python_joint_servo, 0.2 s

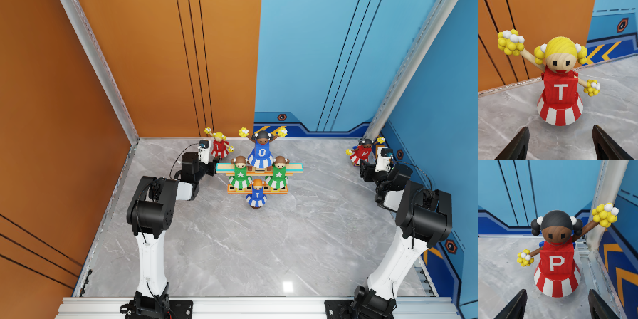R joints -26 121 62 45 -25 -7, 527 -482 97, 97 0 -24, 0 -100 0, 63. L joints -9 123 65 41 12 3, 563 179 94, 89 -35 -28, -36 -93 0, 63. Camera -122 63 883, 64 0 -77, 0 -100 0
right.servo_j([-0.454, 2.117, 1.076, 0.779, -0.438, -0.121])
right.gripper.move(0.063)
left.servo_j([-0.165, 2.144, 1.139, 0.714, 0.201, 0.055])
left.gripper.move(0.063)

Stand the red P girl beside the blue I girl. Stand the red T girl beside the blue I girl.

right.gripper.move(0.064)
left.servo_j([-0.165, 2.166, 1.161, 0.742, 0.211, 0.056])
left.gripper.move(0.064)
